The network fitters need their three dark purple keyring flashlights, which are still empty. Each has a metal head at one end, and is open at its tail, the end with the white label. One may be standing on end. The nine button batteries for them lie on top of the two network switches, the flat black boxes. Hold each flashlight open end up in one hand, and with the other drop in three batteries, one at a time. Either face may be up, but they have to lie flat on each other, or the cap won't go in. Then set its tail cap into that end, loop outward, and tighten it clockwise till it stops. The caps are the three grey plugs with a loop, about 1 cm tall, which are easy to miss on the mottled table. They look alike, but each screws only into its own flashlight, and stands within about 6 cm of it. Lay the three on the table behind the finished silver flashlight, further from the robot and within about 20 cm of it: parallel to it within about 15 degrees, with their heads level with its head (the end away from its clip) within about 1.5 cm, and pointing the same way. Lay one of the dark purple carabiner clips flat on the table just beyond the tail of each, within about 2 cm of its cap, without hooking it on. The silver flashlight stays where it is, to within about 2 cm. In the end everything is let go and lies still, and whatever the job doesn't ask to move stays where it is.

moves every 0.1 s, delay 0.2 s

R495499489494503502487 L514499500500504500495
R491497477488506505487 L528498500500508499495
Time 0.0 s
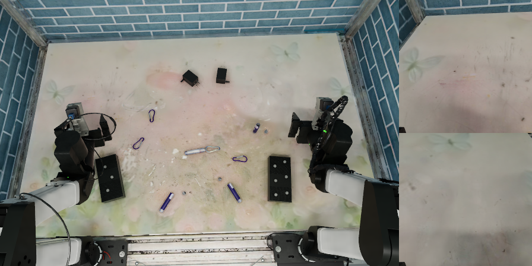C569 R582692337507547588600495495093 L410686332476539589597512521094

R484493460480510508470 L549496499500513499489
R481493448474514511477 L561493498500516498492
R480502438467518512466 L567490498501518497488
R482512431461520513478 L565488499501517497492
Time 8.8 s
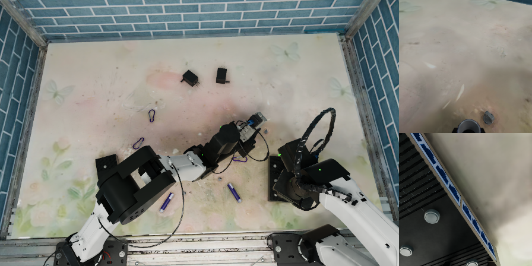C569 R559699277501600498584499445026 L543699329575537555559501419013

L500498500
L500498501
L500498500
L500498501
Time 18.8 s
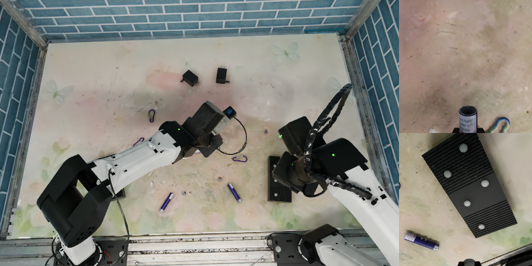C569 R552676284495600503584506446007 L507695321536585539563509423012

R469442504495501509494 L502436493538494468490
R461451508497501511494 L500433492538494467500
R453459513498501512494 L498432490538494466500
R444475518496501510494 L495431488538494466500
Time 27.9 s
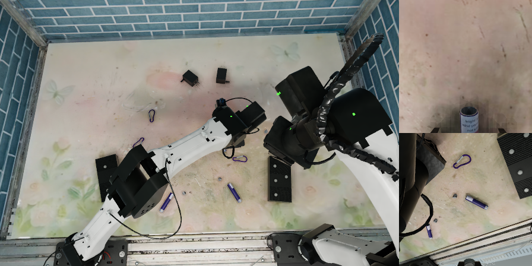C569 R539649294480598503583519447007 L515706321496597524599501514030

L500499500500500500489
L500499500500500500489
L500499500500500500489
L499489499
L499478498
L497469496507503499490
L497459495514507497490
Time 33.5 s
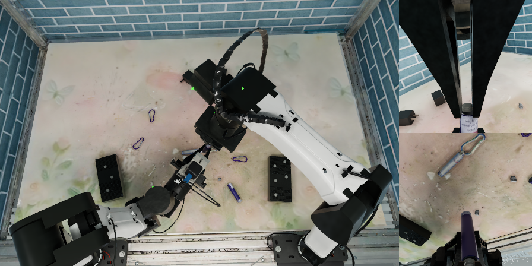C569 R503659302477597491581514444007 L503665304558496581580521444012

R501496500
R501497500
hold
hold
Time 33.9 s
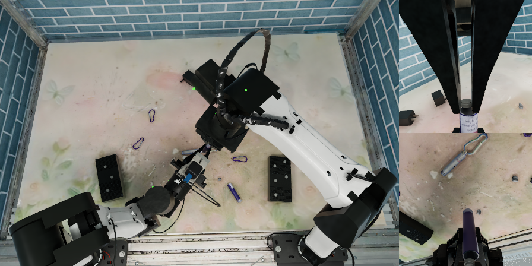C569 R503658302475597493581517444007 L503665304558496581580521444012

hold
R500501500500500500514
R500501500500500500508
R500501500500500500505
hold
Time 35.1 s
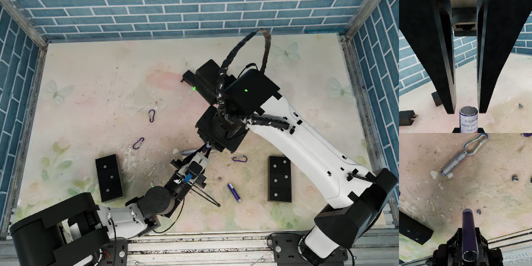C569 R504658302475597493581516444014 L503665304558496581580521444012

R569497497501499493504
R574504494501498491500
R571516495501497490505
R568525496501496489500
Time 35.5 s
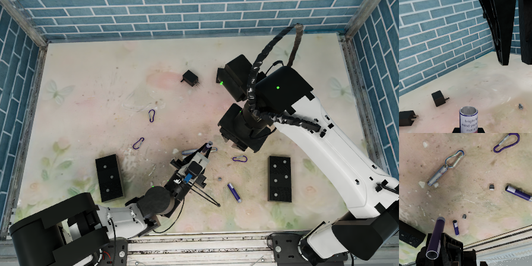C569 R519656302477597494580515442016 L503665304558495581580521444012

R560537498501495489500
R553545501502495490500
R545553504503495491500
R539556507505495491500
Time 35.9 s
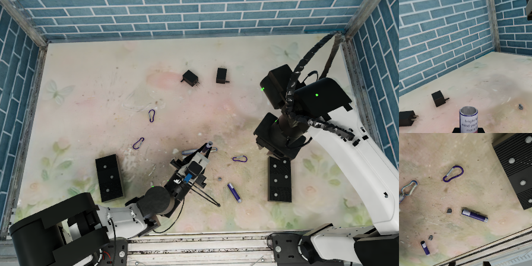C569 R540664299487599493580507441019 L503665304558495581580521444012

R536557510506495491500
R535557512506496492500
R531549514507496493500
R528542514506497493500
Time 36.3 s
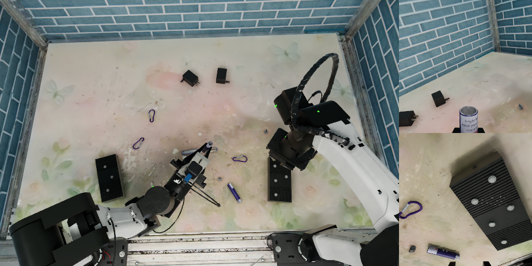C569 R552682297495600492582500443019 L503665304558495581580521444012

R518526513505497495500
R511514511503497496500
R507507508501498497500
R506506504499498497500
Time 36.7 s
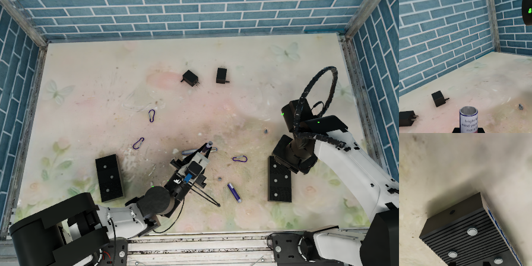C569 R559694299498600497583500443019 L503665304558495581580521444012

R506506501498499497500
R506506500498499497500
R506505499498500497500
R504503499
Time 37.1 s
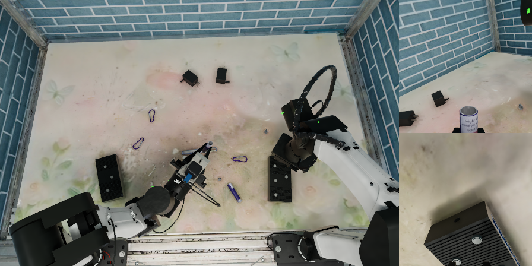C569 R559694300499600499583500445019 L503665304558495581580521444012

R502502499
hold
hold
hold
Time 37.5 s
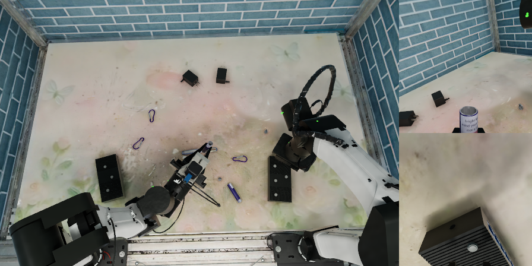C569 R560695301501600498583498445019 L503665304558495581580521444012

hold
R500503499
R501506499
R501509499
R501510500
R501509502
R501507503
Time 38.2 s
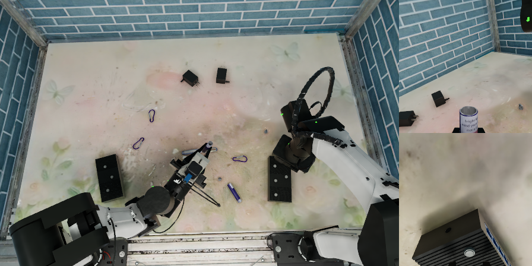C569 R561697300502600497583497445019 L503665304558495581580521444012

R501504503
R500502502
hold
hold
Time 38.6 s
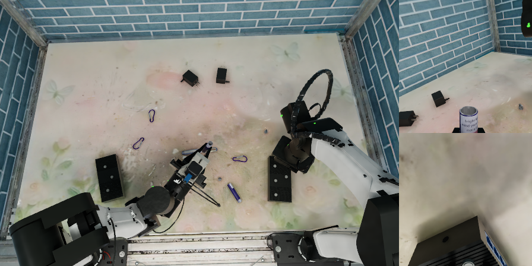C569 R561699300502600497583497445019 L503665304558495581580521444012

R500501500500500501480
R500501500500500501480
R500501499499500501493
R500501499499500500494
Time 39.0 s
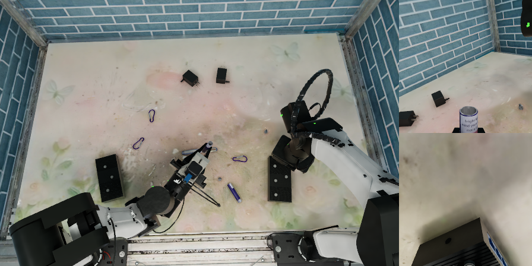C569 R561699301501600498583498445007 L503665304558495581580521444012

R500501499499500500494
hold
R499491499
R498482499
R489461499499500503494
R480442503500500505494
R472428504501500507494
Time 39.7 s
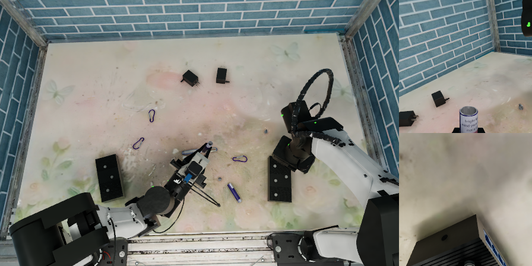C569 R561697300502600495583496445007 L503665304558495581580521444012

R468424499500500508494
R467426492498501509494
R469428488496502509494
R466430488497502509494
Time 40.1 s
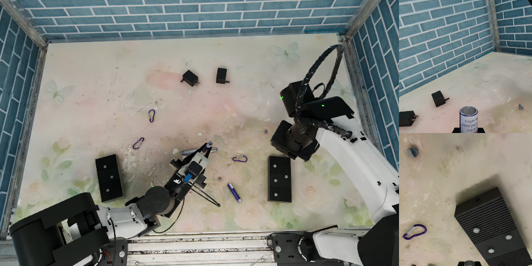C569 R554679305497600499584502446007 L503665304558495581580521444012

R463433488497501510494
R453446489498501512494
R444455490499501514494
R435472492497502512494
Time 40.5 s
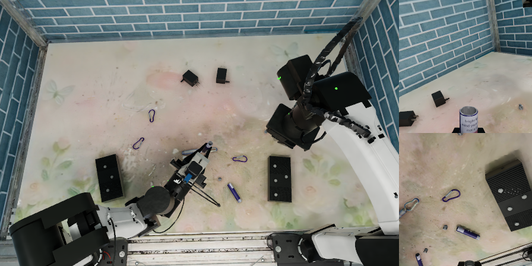C569 R544657305488599502584511447007 L503665304558495581580521444012

R429482495495502511494
R426494499493503509494
R426499500492504507494
R440505498494505505494
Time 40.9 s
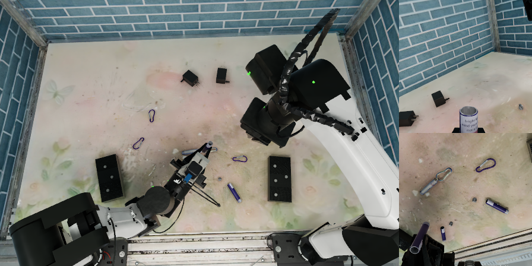C569 R525650304480598499584517448007 L503665304558495581580521444012

R453509496495505504494
R471510493498504504494
R479509495500503504494
R485505496501502504494
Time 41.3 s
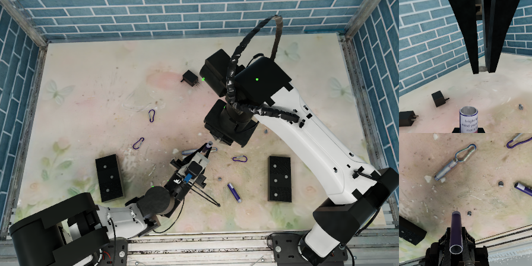C569 R508655304479597492583513446007 L503665304558495581580521444012

R487497498502501505494
R489491499502501505494
R491491497502501505494
R492491496501500504494
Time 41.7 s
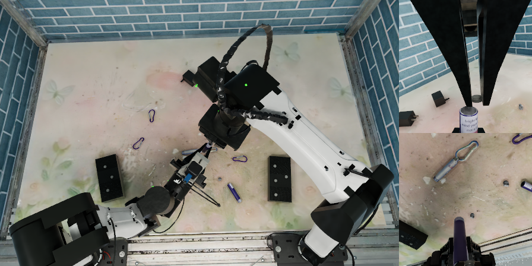C569 R506659303479597491582512444007 L503665304558495581580521444012

R492491496501500504494
R493490496501500504494
R495491498502500503494
R497491499502500503494
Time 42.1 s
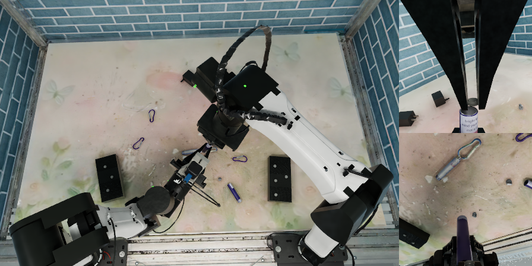C569 R505659303478597491582513444007 L503665304558495581580521444012

R499492500502500502494
R500493501
R500496501
hold
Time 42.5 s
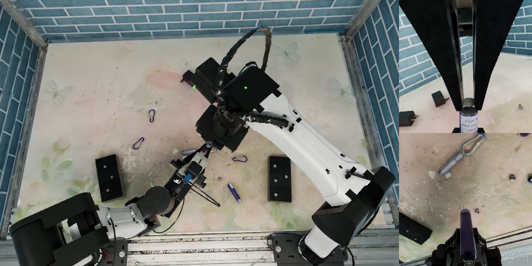C569 R504657302476597492581515444007 L503665304558495581580521444012

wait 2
R501504500
R501507500
R501508500
R501508500
R501506500
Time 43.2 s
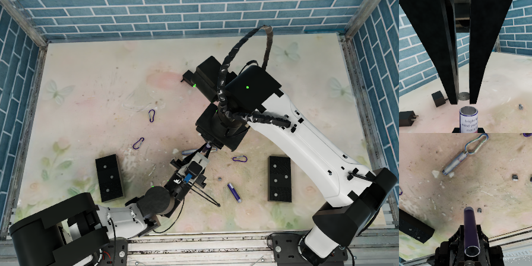C569 R504657303475597493581517444007 L503665304558495581580521444012

R501505500
R501505500
R501504499
R501502500
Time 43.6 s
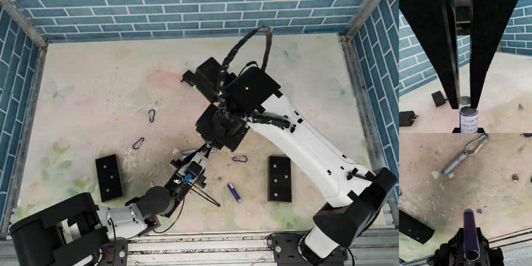C569 R504658303475597493581517444007 L503665304558495581580521444012

hold
hold
hold
R500500500500500500514
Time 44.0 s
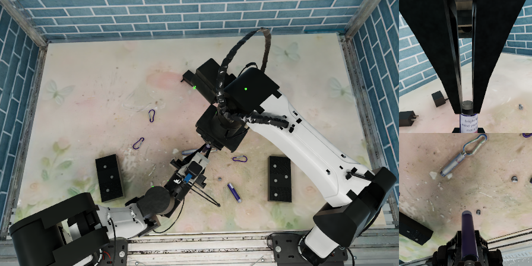C569 R504658303475597492581516444007 L503665304558495581580521444012

R500500500500500500508
R500500500500500500505
hold
hold
hold
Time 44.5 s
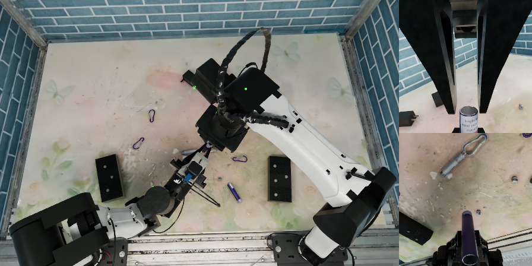C569 R504658303475597492581516444014 L503665304558495581580521444012

hold
R506494500
R513489500
R532490497501500497500
R549493494501499495500
R563501491501499493504
R567507491501499491500
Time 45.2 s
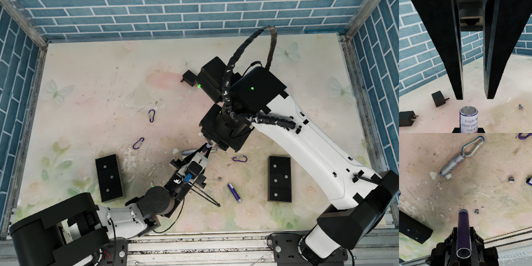C569 R507656302475597493581517444014 L503665304558495581580521444012

R563520493501498490505
R559529494501497489500
R551541496501496489500
R544547500503496490500
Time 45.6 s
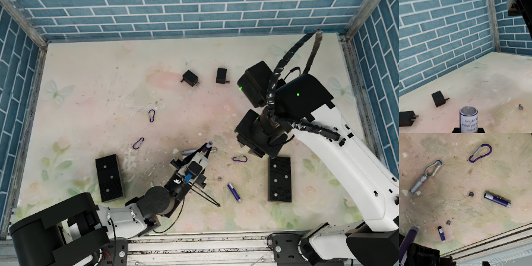C569 R528658299481598494580512442019 L503665304558495581580521444012

R536552504504496491500
R532555507505496491500
R529555509505497492500
R528555510506497492500
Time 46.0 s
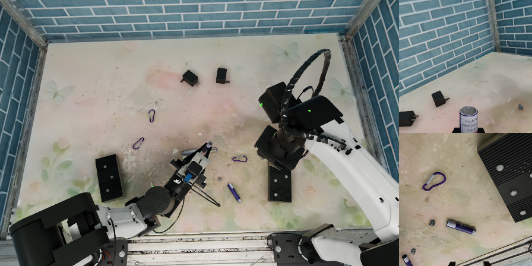C569 R542674295491599492582503443019 L503665304558495581580521444012

R524547512506498493500
R521540512506498494500
R513524514506498496500
R509514511504498496500
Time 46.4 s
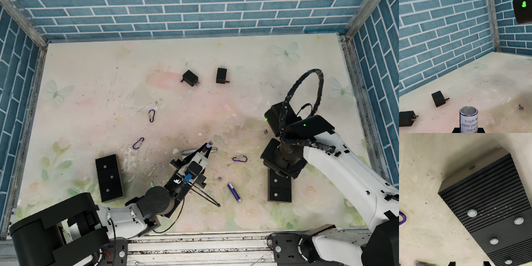C569 R550691294497600493583498444019 L503665304558495581580521444012

R505506509502498497500
R505505505500499497500
R505505501499499497500
R505505501498500497500
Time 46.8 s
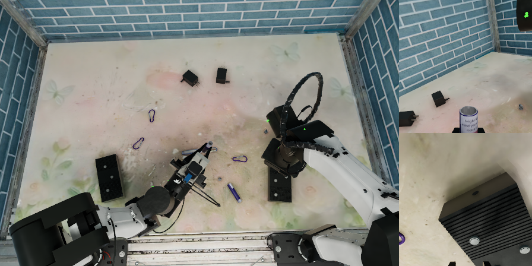C569 R552694297498600499583501445019 L503665304558495581580521444012

R505505500498500497500
R504504499498500498500
R502501500
hold
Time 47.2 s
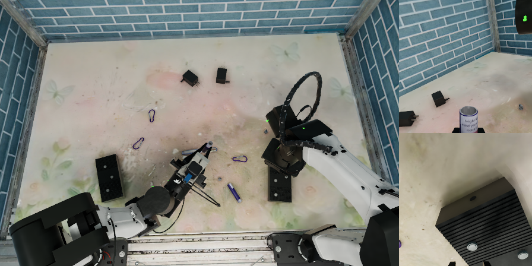C569 R553695297500600498584499445019 L503665304558495581580521444012

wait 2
R500503500
R500506499
R500509499
R501511499
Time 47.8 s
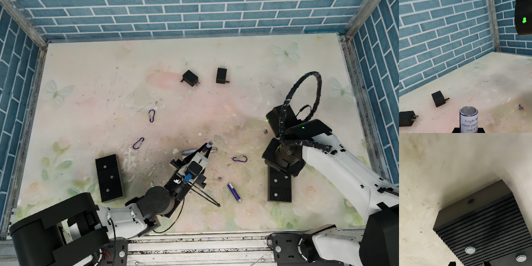C569 R553696297501600498584498445019 L503665304558495581580521444012

R501511499
R500509500
R499505500
R499503500
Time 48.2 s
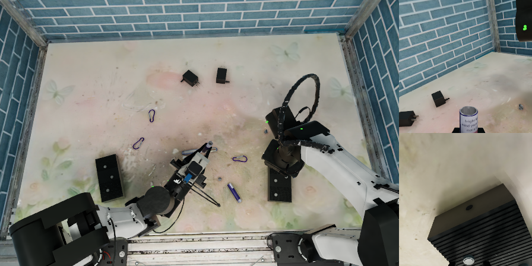C569 R553698297501600497584498445019 L503665304558495581580521444012

R500502499
R500502498
R500502498
R500502498
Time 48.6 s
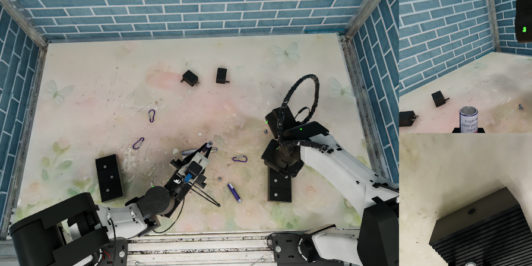C569 R553699297501600498584498445019 L503665304558495581580521444012

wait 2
R500501498
R499500497
R499500497
R500500497
R500500498
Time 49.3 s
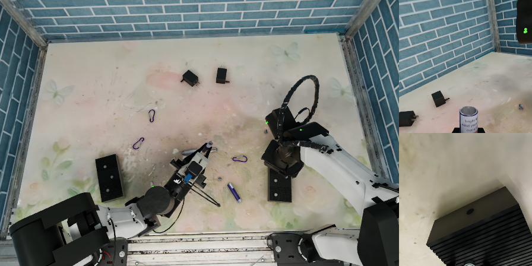C569 R553699297501600498584498445019 L503665304558495581580521444012

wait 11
R500500498
R499500498
R499500498
R499500498
R500500498
R500500498
hold
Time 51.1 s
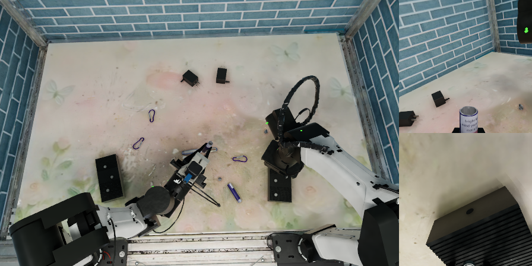C569 R553699297501600499583499445019 L503665304558495581580521444012

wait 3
R499500499499500500480
R499500499499500500480
R499501500500500500493
R499500501500500500494
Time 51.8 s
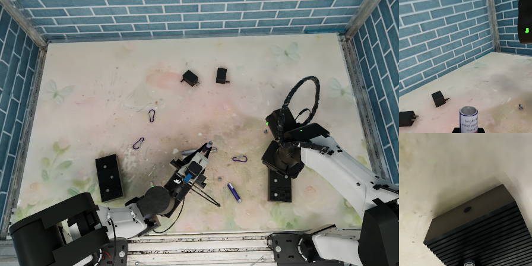C569 R553699296501600498583498445007 L503665304558495581580521444012

R499500502501500500494
hold
R499492503
R499483503
R492463505500500502494
R484445511502500505494
R477431515504500508494
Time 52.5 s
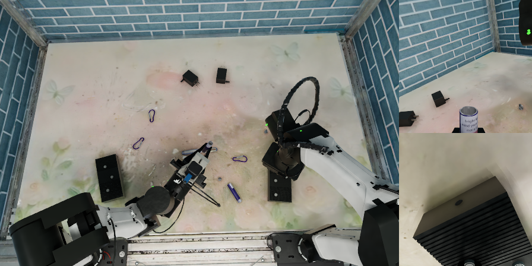C569 R554698294502600494583495445007 L503665304558495581580521444012

R476429509503501509494
R476430503501501509494
R477430501500501508494
R475432501499501508494
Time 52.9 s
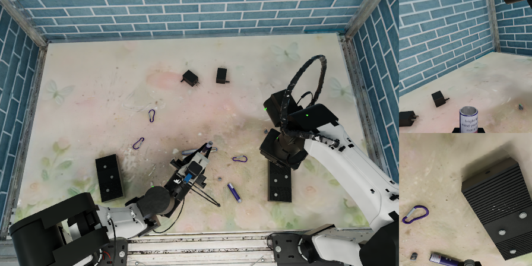C569 R547680299496600496584501445007 L503665304558495581580521444012

R474434501498501508494
R465445503500501511494
R458451504503501513494
R447467506502502513494
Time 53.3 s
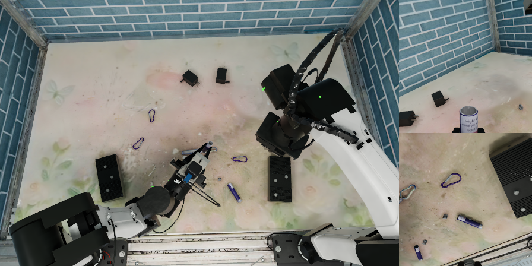C569 R539659300489599497584508446007 L503665304558495581580521444012

R438478511500502512494
R434493515497503509494
R432501518496503508494
R446507514498504506494
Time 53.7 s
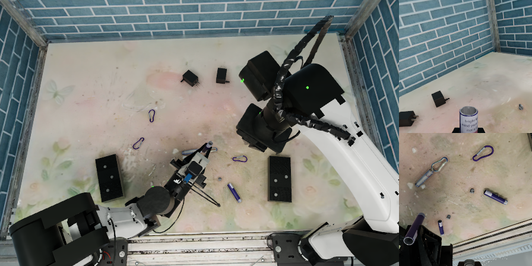C569 R523650300480598495584514447007 L503665304558495581580521444012

R460510510500504506494
R475509507503504505494
R481509508504503506494
R486505510505502505494
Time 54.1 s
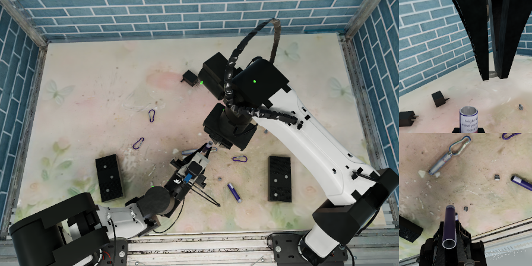C569 R508655301480597488583511445007 L503665304558495581580521444012

R488498511505502506494
R489493512506501506494
R491493510506501506494
R492493510505500506494
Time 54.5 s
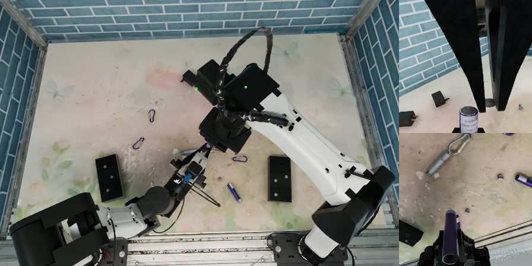C569 R506659301480597488582510444007 L503665304558495581580521444012

R492492509505500505494
R493492508505500505494
R495492506504500504494
R497492504503500503494
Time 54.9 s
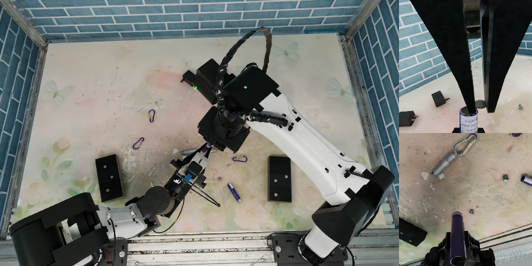C569 R505659302478597490582512444007 L503665304558495581580521444012

R498493502502500502494
R500494501
R500495501
R501497500
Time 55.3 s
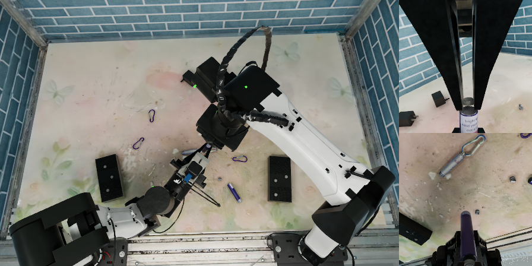C569 R504658303476597492581515444007 L503665304558495581580521444012

R501498500
R502499499
hold
hold
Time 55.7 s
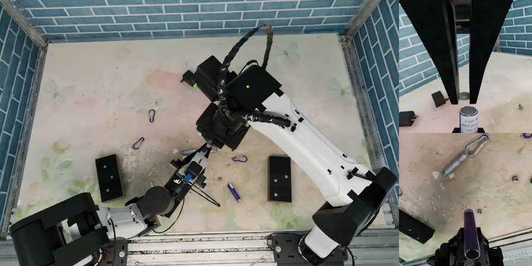C569 R504657303475597493581517444007 L503665304558495581580521444012

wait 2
R501504499
R500506498
R499507498
R499507499
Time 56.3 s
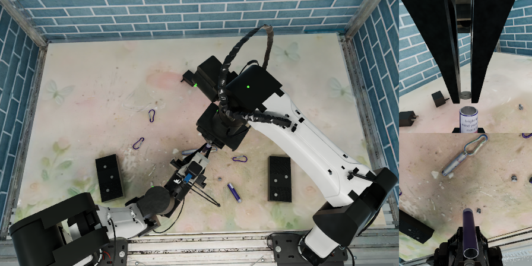C569 R504657303475597493581517444007 L503665304558495581580521444012

R499506500
R499506500
R499506500
R499506499
